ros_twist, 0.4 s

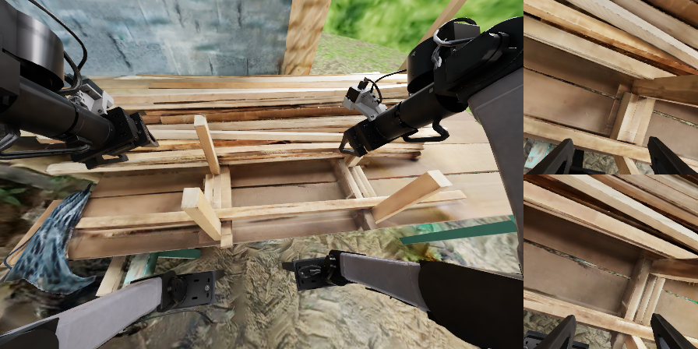R 300 -286 269, 38 1 -92, 36 -92 14, 74. L 300 252 277, 39 -3 -92, 34 -92 18, 72. Camera 53 8 551, 50 -10 -86, -10 -99 5

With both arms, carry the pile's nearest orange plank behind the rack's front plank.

right_twist: {linear: {x: 0.051, y: -0.017, z: -0.046}, angular: {x: -0.34, y: 0.13, z: 0.63}}
right_gripper: {position: 0.062}
left_twist: {linear: {x: 0.047, y: -0.022, z: -0.042}, angular: {x: -0.32, y: 0.14, z: 0.66}}
left_gripper: {position: 0.060}
